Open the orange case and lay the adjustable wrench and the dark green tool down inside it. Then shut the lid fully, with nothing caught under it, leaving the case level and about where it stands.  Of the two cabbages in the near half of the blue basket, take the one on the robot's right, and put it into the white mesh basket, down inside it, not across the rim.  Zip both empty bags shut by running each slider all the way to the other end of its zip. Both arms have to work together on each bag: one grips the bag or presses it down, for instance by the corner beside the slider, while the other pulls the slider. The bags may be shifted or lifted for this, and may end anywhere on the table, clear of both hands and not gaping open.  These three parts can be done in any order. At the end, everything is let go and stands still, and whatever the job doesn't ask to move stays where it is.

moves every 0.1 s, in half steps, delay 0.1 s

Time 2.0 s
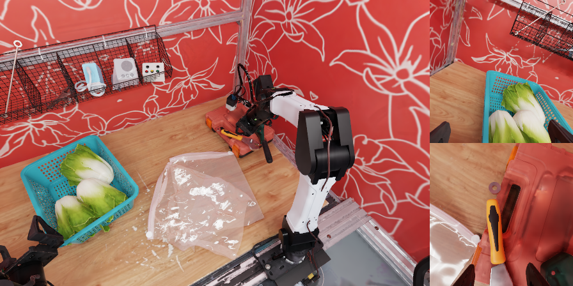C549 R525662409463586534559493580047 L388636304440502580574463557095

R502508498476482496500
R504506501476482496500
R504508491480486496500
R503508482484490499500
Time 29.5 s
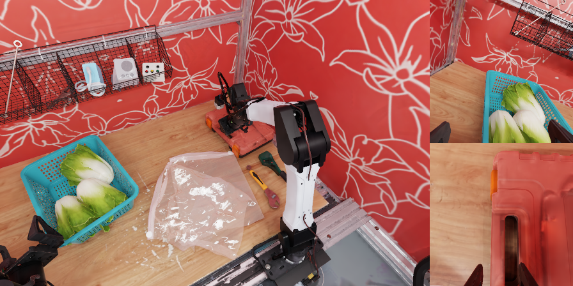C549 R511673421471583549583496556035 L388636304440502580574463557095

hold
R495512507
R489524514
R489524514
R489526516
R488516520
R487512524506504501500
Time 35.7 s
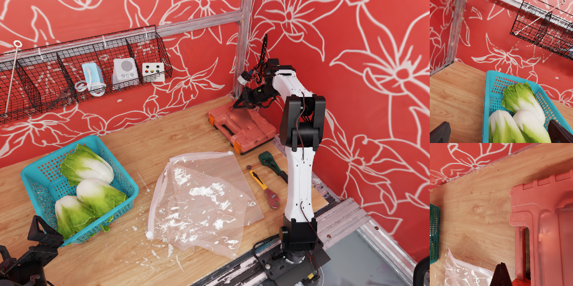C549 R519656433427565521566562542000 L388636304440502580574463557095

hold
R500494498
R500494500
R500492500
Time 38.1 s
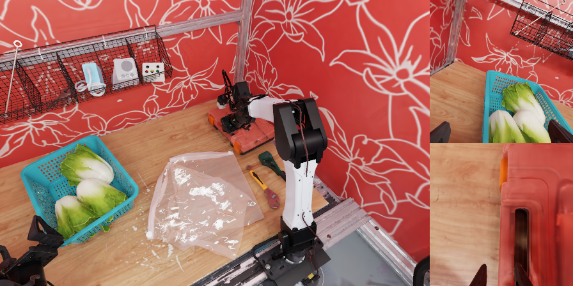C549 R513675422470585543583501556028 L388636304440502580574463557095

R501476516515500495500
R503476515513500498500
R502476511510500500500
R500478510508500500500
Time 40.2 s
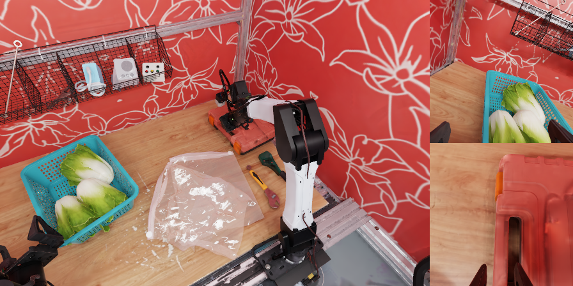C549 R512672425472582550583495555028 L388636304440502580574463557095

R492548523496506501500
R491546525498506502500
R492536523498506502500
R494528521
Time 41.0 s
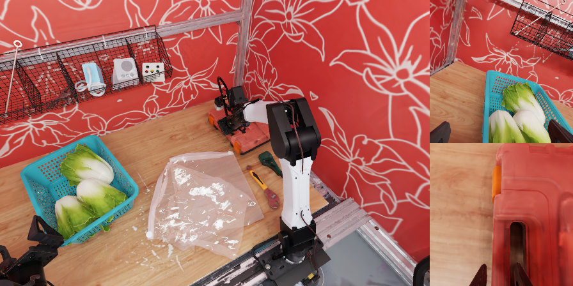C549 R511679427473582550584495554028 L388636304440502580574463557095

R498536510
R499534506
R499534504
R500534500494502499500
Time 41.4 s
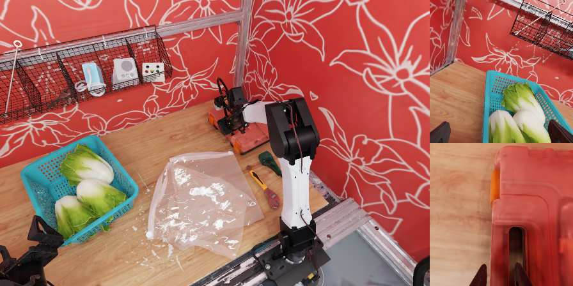C549 R511680429472581552584495554028 L388636304440502580574463557095

R500534500494502499500
R500534498492502499500
R500534498492502499500
R501530496492502499500
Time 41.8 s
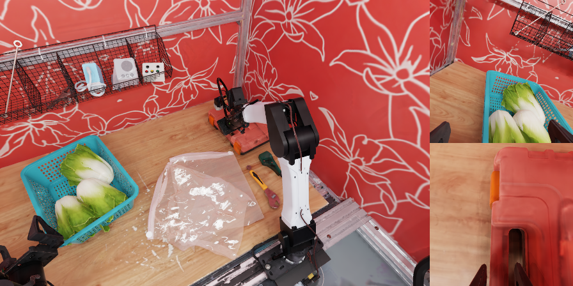C549 R511682429473582551584495554028 L388636304440502580574463557095

R500516498
hold
R502496502
R502496502
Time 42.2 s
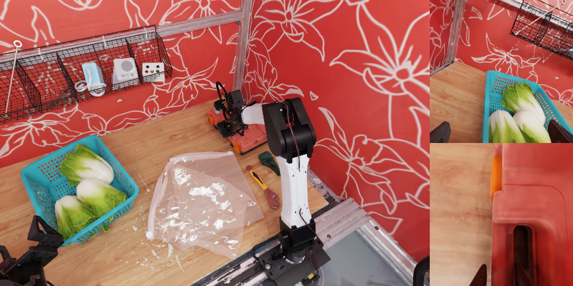C549 R511684428473583549585496553028 L388636304440502580574463557095

R502496502
R502496502
R502496502
R502496502
R502496502
R502496502
hold
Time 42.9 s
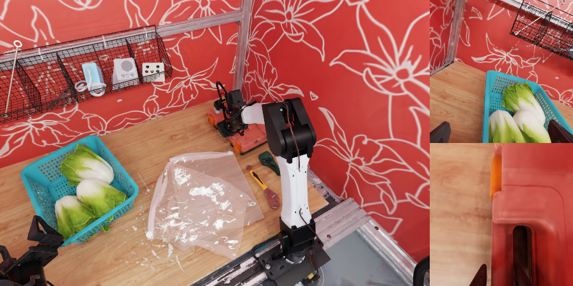C549 R511684428473583549585496553028 L388636304440502580574463557095

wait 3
R502496502
R502496502502500500493
R500496502502500500493
R500498500502500500486
R500498500502500500487
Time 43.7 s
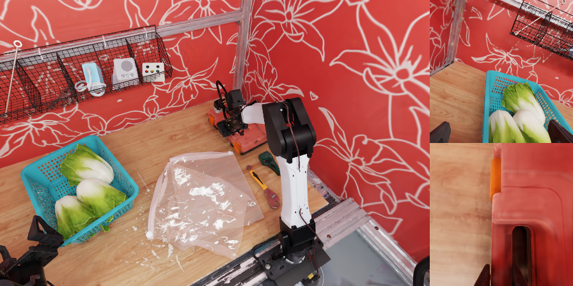C549 R511684428474583549585495553019 L388636304440502580574463557095

R498498500500500502488
R498498500500500502493
R498498500500500502493
R498486500497500507493
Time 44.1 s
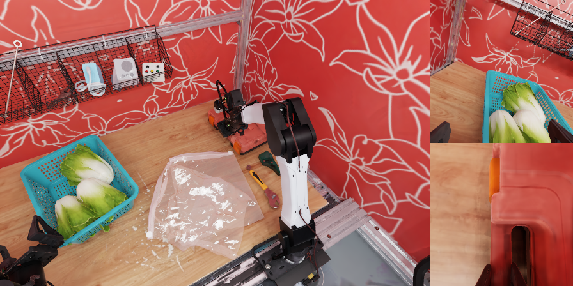C549 R511684428474583549585495553019 L388636304440502580574463557095

R498474498493500515490
R498462498488500522490
R498452498485500528490
R499446496484500530490
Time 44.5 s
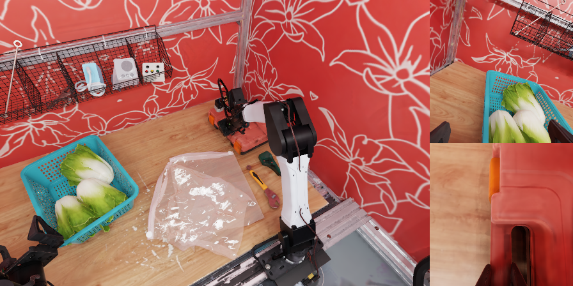C549 R511682429469583546585502553019 L388636304440502580574463557095

R499442496484500530490
R497454495487500524490
R495464493490500519490
R493474493495500513490
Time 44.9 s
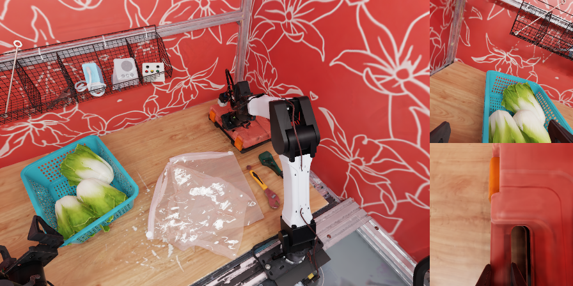C549 R512678429462583542584512553019 L388636304440502580574463557095

R493478493496500509490
R493478493496500509490
R493478493496500509490
R493480495496500509490
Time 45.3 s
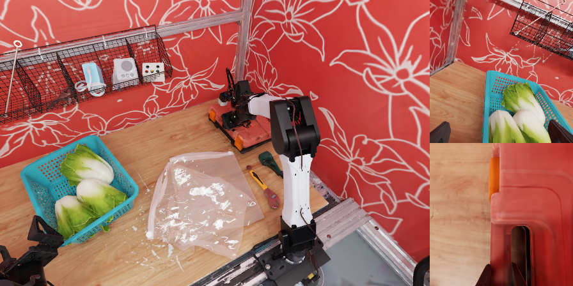C549 R512677429462583541584513553019 L388636304440502580574463557095

R493482495499500508490
R493484495499500508490
R493486495
R494488497
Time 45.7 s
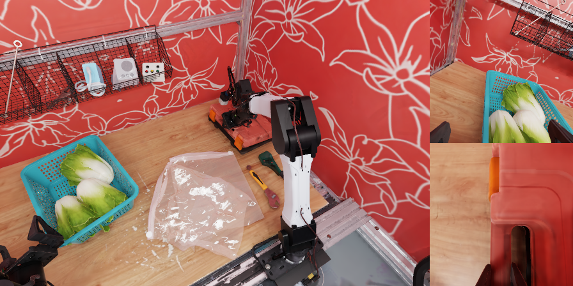C549 R512676428460582540584516552019 L388636304440502580574463557095

R496492499
R498494502
R497496504
R499498504
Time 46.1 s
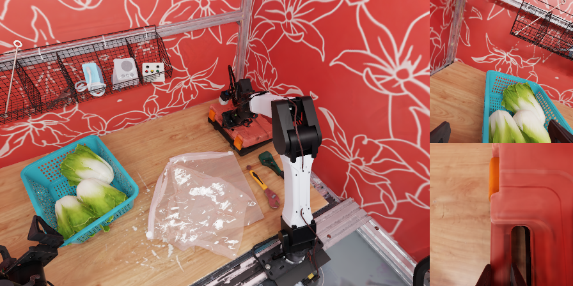C549 R511675427458582539584518552019 L388636304440502580574463557095

R499498504
R499498504
R499498504
R499498504
R499498506
R501498506
R501498506
R503486507499500506490
R504472509495500513490
R506460509490500521490
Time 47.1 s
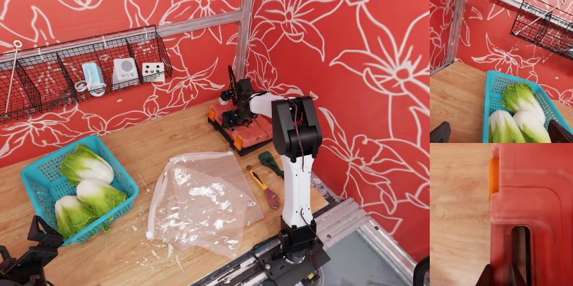C549 R511675427458582539584519552019 L388636304440502580574463557095

R510452510487500526490
R510450512485500526490
R510456512485500526490
R510462514485498524490
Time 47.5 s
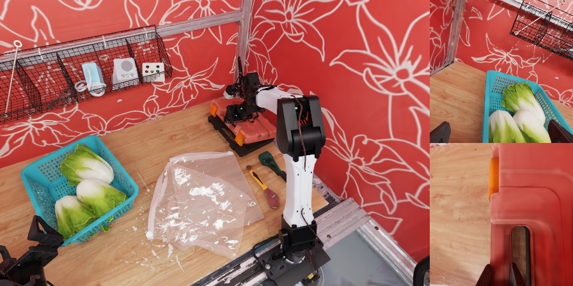C549 R513667427446578533580535548019 L388636304440502580574463557095

R513468519486496522490
R514472521486496520490
R516472521488496520490
R517470517488496522490
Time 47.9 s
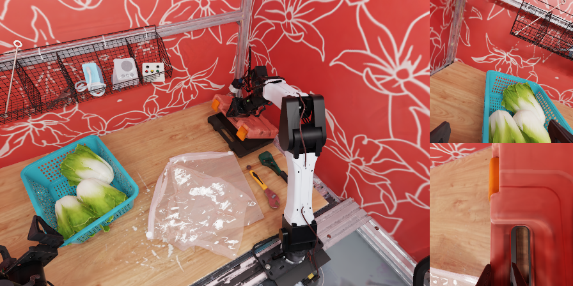C549 R515662429437573527576549544019 L388636304440502580574463557095

R517470517488496522490
R517472517487496524490
R517474515487494524490
R510484510490494519490
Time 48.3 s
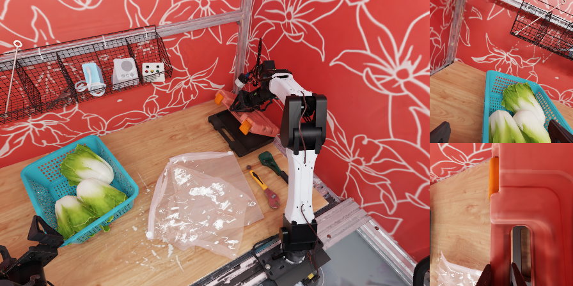C549 R518656432430567524570559539019 L388636304440502580574463557095

R503492505493494513490
R496500499497492507490
R494502501499492504490
R495504503499494504490
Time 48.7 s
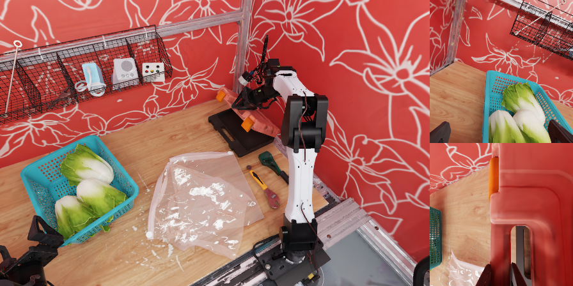C549 R519655432427565522568563537019 L388636304440502580574463557095

R495506503502494502490
R497506504502494502490
R498506502
R500506502
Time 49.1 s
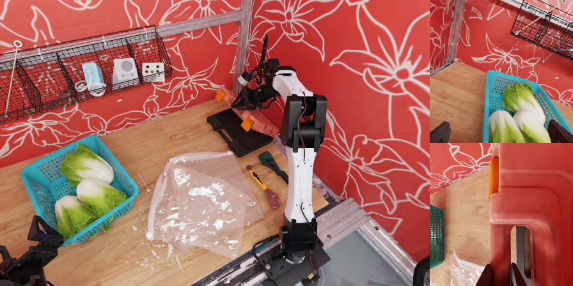C549 R518655432426564520566565538019 L388636304440502580574463557095

R502504502
R502504502
R502504502
R502506502
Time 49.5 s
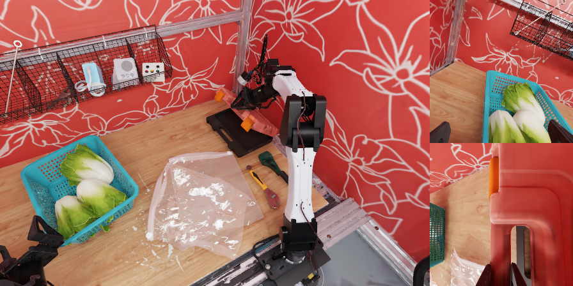C549 R518655432425563520565565539019 L388636304440502580574463557095

R504506503500500498514
R504506503500500498507
R504506503
R505520493489504496500
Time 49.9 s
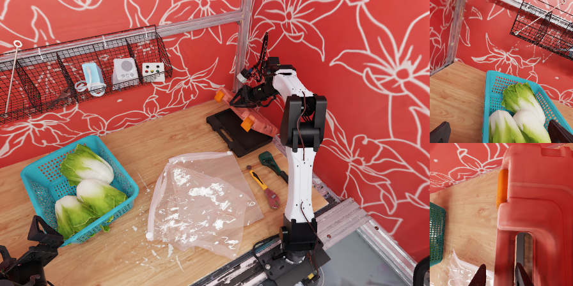C549 R518652434424561522563563545026 L388636304440502580574463557095

R506526489485506495500
R506526489485506495500
R506524489485506495500
R510508492495506483500
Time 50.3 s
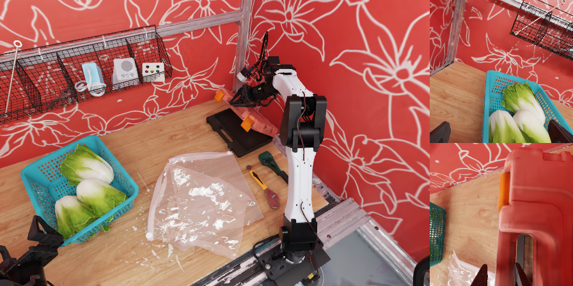C549 R518652433424561522564563544026 L388636304440502580574463557095

R513492494506504471500
R509484496518502461500
R503470496529500455500
R501464496538500448505
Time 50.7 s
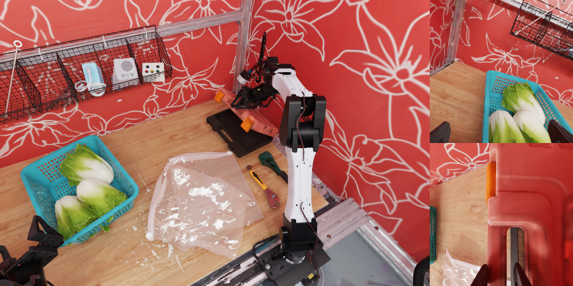C549 R519655432433571523572554542026 L388636304440502580574463557095

R500460498543500447505
R496456501546500450505
R493454507548500450500
R495456507548500450500
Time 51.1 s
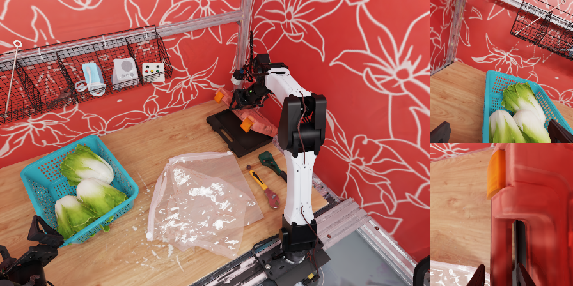C549 R518655430452582532582529549032 L388636304440502580574463557095

R496456511550500450500
R496454511550498452500
R494452511552498453500
R492450511551496455506
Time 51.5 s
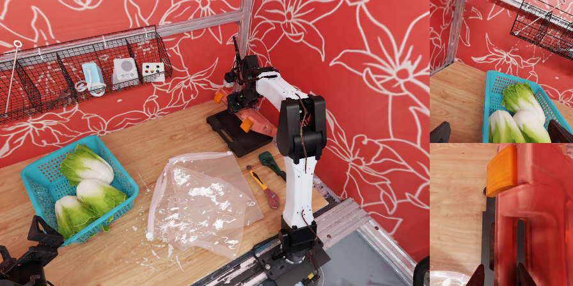C549 R518656429472585544585501552032 L388636304440502580574463557095

R490446510551496455506
R490444512551496455500
R490444512553496455500
R492444513553496457500
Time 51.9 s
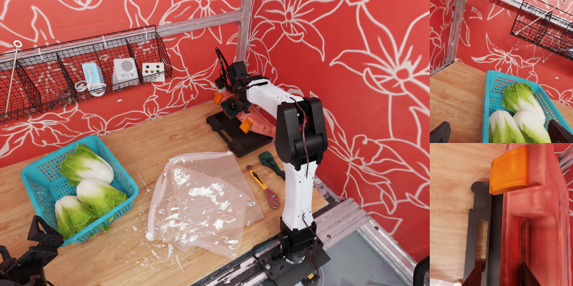C549 R516657428492581558579469554038 L388636304440502580574463557095

R493444515553496457500
R497444518555498457500
R499444518555498457500
R497442516554498459500
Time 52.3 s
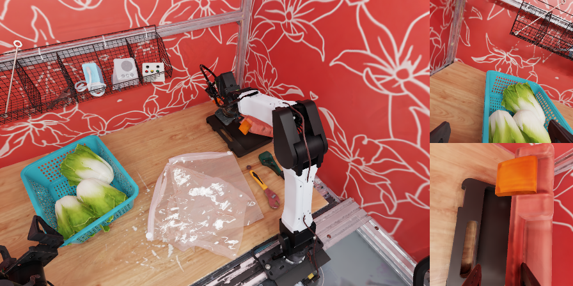C549 R515658427504573569568447551038 L388636304440502580574463557095

R497438518554498459500
R499432518546500474500
R499426516537502487500
R499426516531504498500
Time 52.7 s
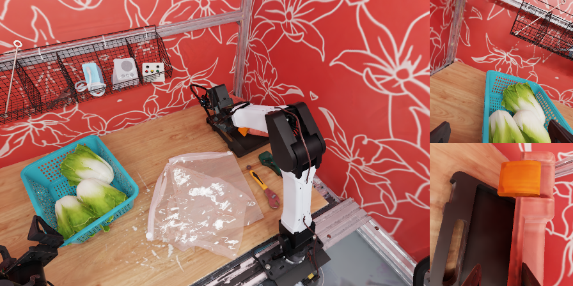C549 R514659428513561578555430546038 L388636304440502580574463557095

R500432510524504500500
R499440506520502502500
R497444504518502501500
R496450501516502503500
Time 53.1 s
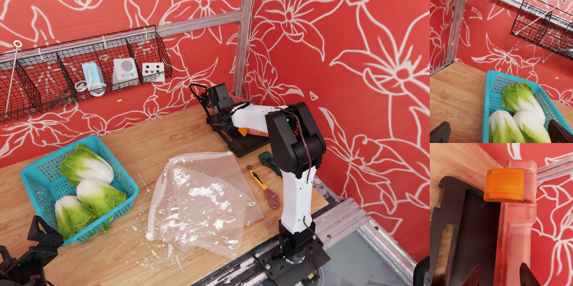C549 R515654429514557581555427541038 L388636304440502580574463557095

R496468501512502502500
R498488500
R502506500
R502510498
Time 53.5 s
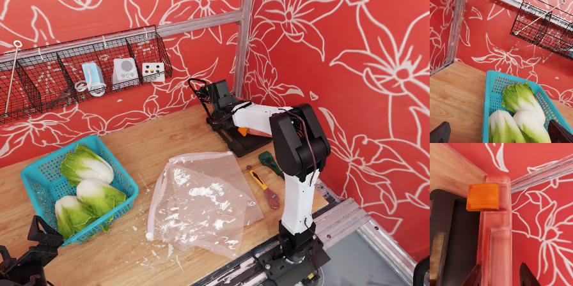C549 R514649430514552584556426536038 L388636304440502580574463557095

R500508500
R500506500
R500506500
R500506500
R500506500
R500506500
R500506500
R500506500
R494520497503498493500
R489534494507498485500
R489534494507498483500
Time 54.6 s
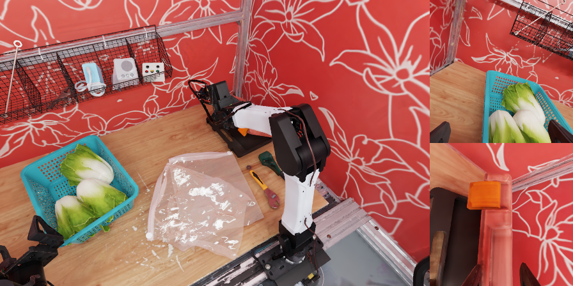C549 R514651429515551585554424536038 L388636304440502580574463557095

R491530502509500485500
R502522513510500490500
R508522514508502491500
R506518511505502493500
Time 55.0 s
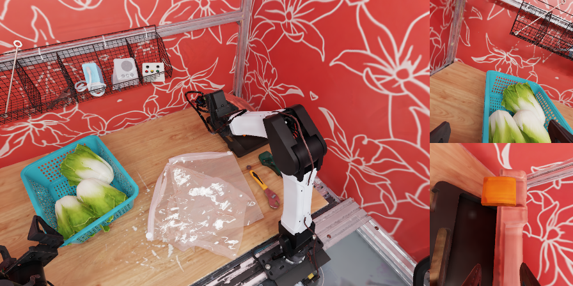C549 R513655428517547586549420534038 L388636304440502580574463557095

R508516512
R512516512
R516522513
R518524514
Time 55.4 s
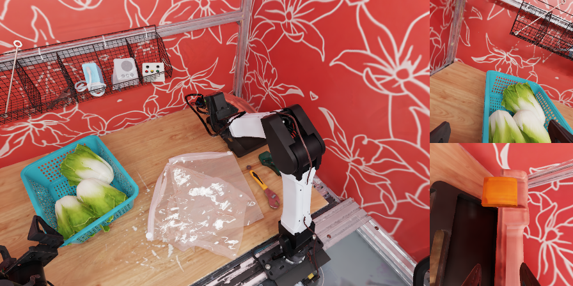C549 R513655429517545587548419533038 L388636304440502580574463557095

R518524514
R514520511
R506518509
R503518507
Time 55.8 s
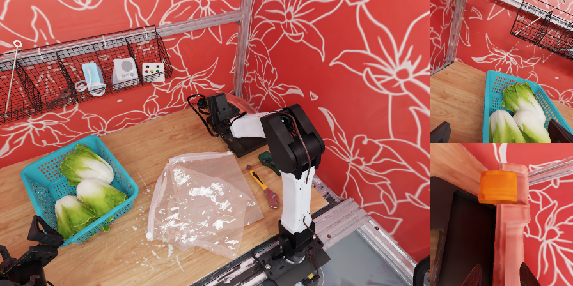C549 R515656430519545587548418532038 L388636304440502580574463557095

R505518507
R505518505498500500494
R503516505498500500494
R502510502498498500488
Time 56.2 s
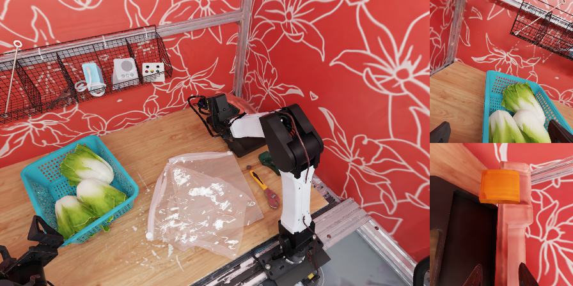C549 R515658430519545587547418532031 L388636304440502580574463557095

R500502502500498502488
R500498502500498502488
R500498500500500500488
R498498500500500500489
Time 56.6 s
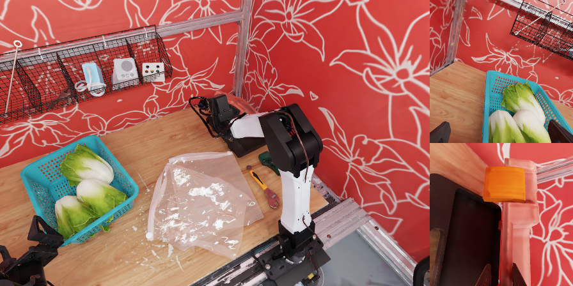C549 R516659431518546587548418533014 L388636304440502580574463557095

R498498500500500500492
R498498500500500500493
R498498500500500500495
R498498498500500500495
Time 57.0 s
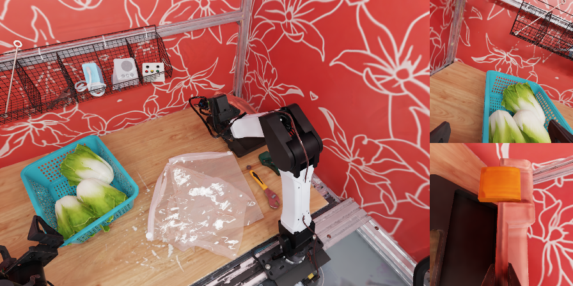C549 R516659431518545587548419532011 L388636304440502580574463557095

R498498498500500498504
R498498498
hold
hold
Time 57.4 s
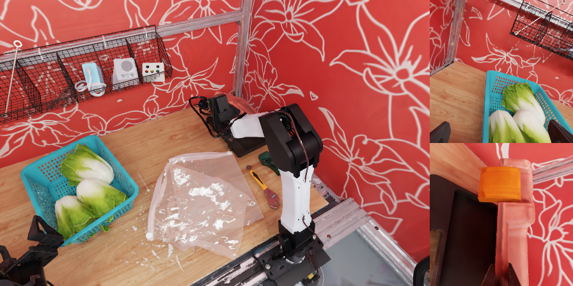C549 R516659431518545587548419532011 L388636304440502580574463557095

R509486504495500507500
R517474509492500513500
R520462512486500520500
R528452513483500523500
R531448510483500527500
R529448506481498527500
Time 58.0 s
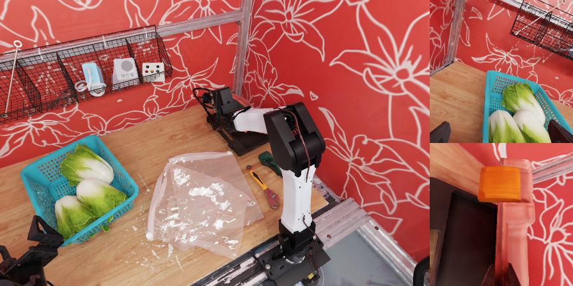C549 R518655434514552584555425537011 L388636304440502580574463557095

R529448506483498527500
R529448506483498527500
R530450504483500527500
R530450504482500529500
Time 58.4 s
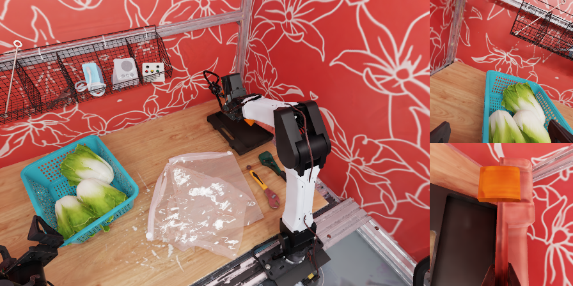C549 R523650437508560580563435542011 L388636304440502580574463557095

R528454505482500529500
R525456507485498528500
R521460510485498528500
R519464516487498528500
